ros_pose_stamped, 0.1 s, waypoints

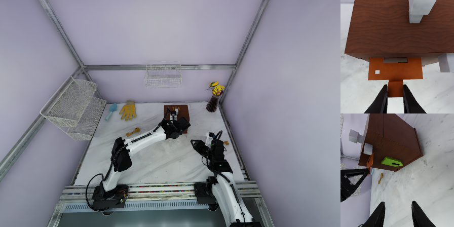R 245 -214 155, 74 51 -44, -8 -59 -81, 39. L 342 -81 185, 65 -1 -76, -1 -100 1, 22. Camera -109 -49 904, 63 -2 -78, -3 -100 0
right_pose: {position: {x: 0.2448, y: -0.2141, z: 0.1550}, orientation: {x: -0.822, y: 0.216, z: -0.343, w: 0.400}}
right_gripper: {position: 0.0391}
left_pose: {position: {x: 0.3422, y: -0.0808, z: 0.1855}, orientation: {x: 0.939, y: -0.001, z: 0.344, w: 0.006}}
left_gripper: {position: 0.0217}

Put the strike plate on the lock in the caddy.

right_pose: {position: {x: 0.2450, y: -0.2143, z: 0.1550}, orientation: {x: -0.821, y: 0.219, z: -0.343, w: 0.400}}
right_gripper: {position: 0.0397}
left_pose: {position: {x: 0.3587, y: -0.0810, z: 0.1867}, orientation: {x: 0.937, y: -0.003, z: 0.348, w: 0.002}}
left_gripper: {position: 0.0191}
